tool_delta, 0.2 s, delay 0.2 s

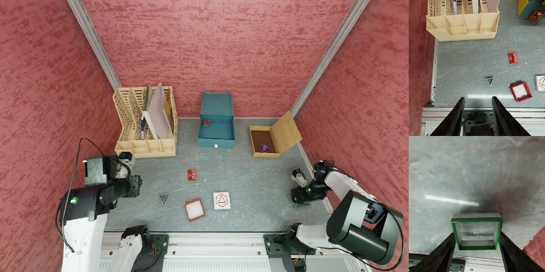R 475 767 227, -1 100 -3, 98 2 18, 68. L -262 565 224, 0 86 51, 100 0 1, 48. Camera 799, 1 78 63, 100 -1 0

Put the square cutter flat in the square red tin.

R501449464500499482459 L500500500500500500500
